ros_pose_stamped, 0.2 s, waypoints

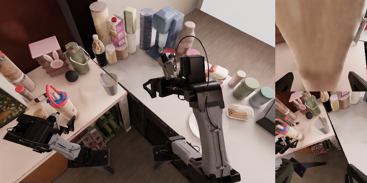R 200 -114 375, 55 55 -63, 41 -83 -37, 92. L 224 349 74, 94 -33 -8, -33 -94 -1, 92. Camera -145 -24 900, 51 -4 -86, -7 -100 0
right_pose: {position: {x: 0.2003, y: -0.1145, z: 0.3751}, orientation: {x: -0.893, y: -0.130, z: -0.344, w: 0.260}}
right_gripper: {position: 0.0922}
left_pose: {position: {x: 0.2240, y: 0.3488, z: 0.0743}, orientation: {x: 0.723, y: -0.125, z: 0.670, w: 0.112}}
left_gripper: {position: 0.0922}

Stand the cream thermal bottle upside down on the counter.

right_pose: {position: {x: 0.2003, y: -0.1147, z: 0.3748}, orientation: {x: -0.893, y: -0.132, z: -0.344, w: 0.259}}
left_pose: {position: {x: 0.2399, y: 0.3439, z: 0.0760}, orientation: {x: 0.710, y: -0.137, z: 0.676, w: 0.142}}
